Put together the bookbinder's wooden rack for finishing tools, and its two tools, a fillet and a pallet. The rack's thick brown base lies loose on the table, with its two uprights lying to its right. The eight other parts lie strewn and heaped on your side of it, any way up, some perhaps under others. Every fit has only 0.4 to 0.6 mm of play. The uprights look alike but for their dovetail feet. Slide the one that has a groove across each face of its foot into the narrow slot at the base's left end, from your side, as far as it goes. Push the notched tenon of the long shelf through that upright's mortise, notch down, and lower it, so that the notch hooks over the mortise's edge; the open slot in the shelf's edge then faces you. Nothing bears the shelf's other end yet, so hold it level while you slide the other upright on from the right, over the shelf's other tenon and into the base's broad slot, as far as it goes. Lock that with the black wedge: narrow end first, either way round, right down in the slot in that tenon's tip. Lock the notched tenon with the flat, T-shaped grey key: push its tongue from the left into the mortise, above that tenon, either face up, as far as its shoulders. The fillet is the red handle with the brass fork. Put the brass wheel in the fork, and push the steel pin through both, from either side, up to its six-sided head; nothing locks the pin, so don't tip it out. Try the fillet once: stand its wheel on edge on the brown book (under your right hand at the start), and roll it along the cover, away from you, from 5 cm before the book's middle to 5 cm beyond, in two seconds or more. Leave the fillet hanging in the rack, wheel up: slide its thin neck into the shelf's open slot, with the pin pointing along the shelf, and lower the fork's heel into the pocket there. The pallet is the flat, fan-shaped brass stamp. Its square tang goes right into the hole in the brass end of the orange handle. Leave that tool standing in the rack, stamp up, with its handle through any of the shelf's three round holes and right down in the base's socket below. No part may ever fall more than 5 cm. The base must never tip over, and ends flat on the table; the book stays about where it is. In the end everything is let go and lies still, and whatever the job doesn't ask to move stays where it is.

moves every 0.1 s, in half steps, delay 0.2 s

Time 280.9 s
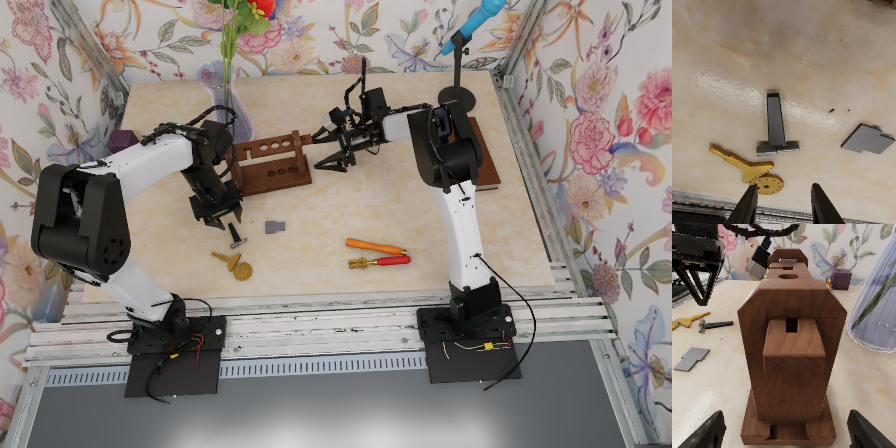C562 R484690401404517477477501597077 L440694354513598487590494544037

L482520493495498512500
L482518493495500512500
L481516492495500512500
L481516492495500512500
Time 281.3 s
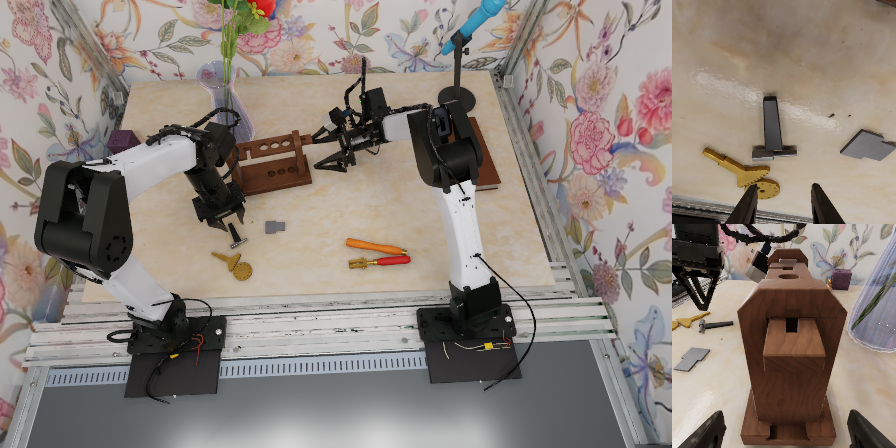C562 R484690401404517477477501597077 L441696354513598486589495545037

L484514492497500510500
L488510495496500507500
L494504498
hold
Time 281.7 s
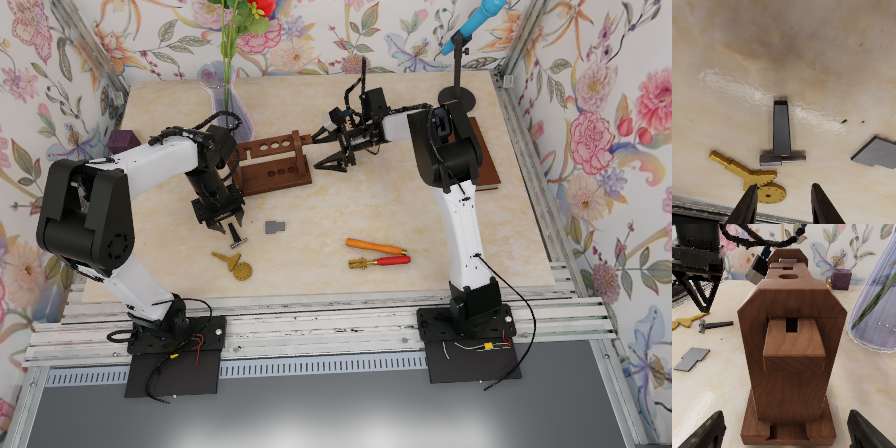C562 R484690401404517477477501597077 L439698353509598484589499546037

hold
hold
hold
L503512500
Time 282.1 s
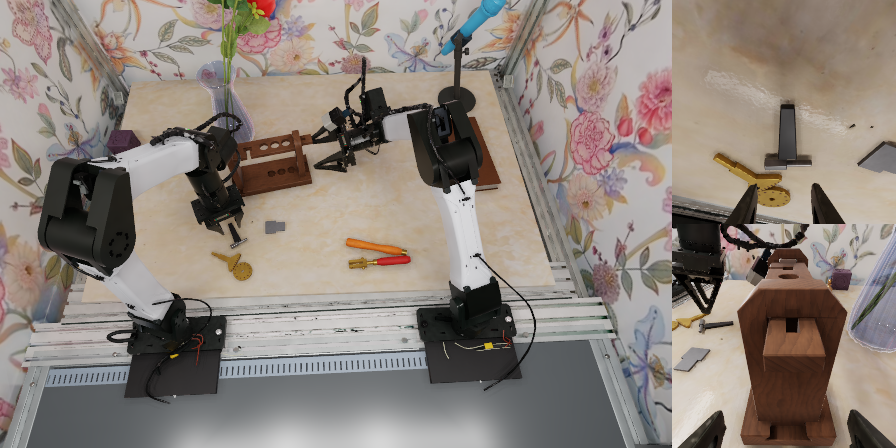C562 R484690401404517477477501597077 L438698353508598484589501546037

L504524498500498497500
L505530497
L505532497
L507528501
L507524504
L507518504
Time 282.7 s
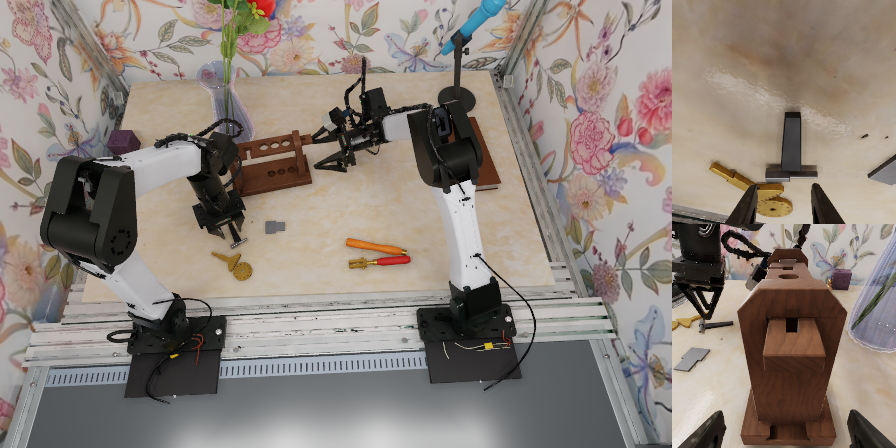C562 R484690401404517477477501597077 L438702352507598483589501546037

L509518502
L507518501
L507522498
L507518498
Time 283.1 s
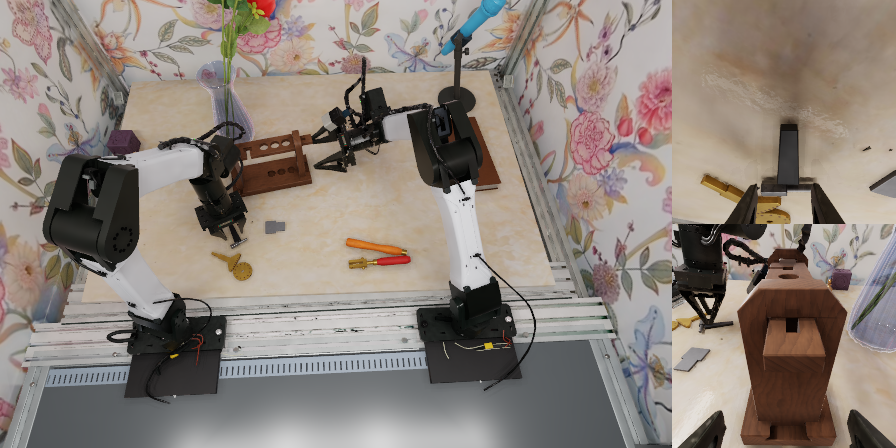C562 R484690401404517477477501597077 L439705352507598484589501546037

L506514499
L506508499
L506506499
L504504498
